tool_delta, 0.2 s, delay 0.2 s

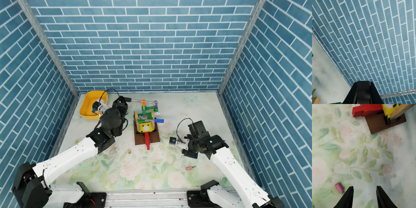R 143 756 337, -32 89 34, 22 -28 94, 37. L -172 567 500, -3 5 100, 35 -93 6, 18. Camera 914, 0 77 64, 100 0 0

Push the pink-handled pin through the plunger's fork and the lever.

R479465507514462478501 L500500500500500500482
